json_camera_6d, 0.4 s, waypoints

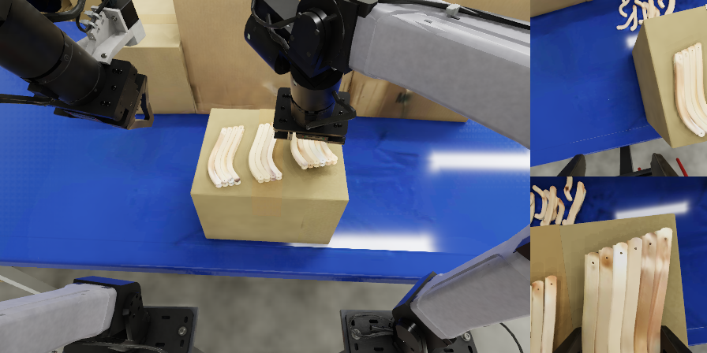R 74 -72 493, 10 23 97, 99 11 -13, 57. L -187 -85 402, 13 20 97, 96 21 -17, 52. Camera 556, -1 -59 -80
{"right": {"position": [0.074, -0.072, 0.493], "rotation": [0.137, -0.967, 0.215, 0.985, 0.111, -0.129], "gripper": 0.057}, "left": {"position": [-0.187, -0.085, 0.402], "rotation": [0.240, -0.957, 0.164, 0.962, 0.212, -0.170], "gripper": 0.052}}

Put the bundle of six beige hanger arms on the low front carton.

{"right": {"position": [0.073, -0.064, 0.505], "rotation": [0.172, -0.948, 0.268, 0.982, 0.144, -0.120], "gripper": 0.052}, "left": {"position": [-0.187, -0.085, 0.402], "rotation": [0.240, -0.957, 0.165, 0.962, 0.212, -0.170], "gripper": 0.052}}
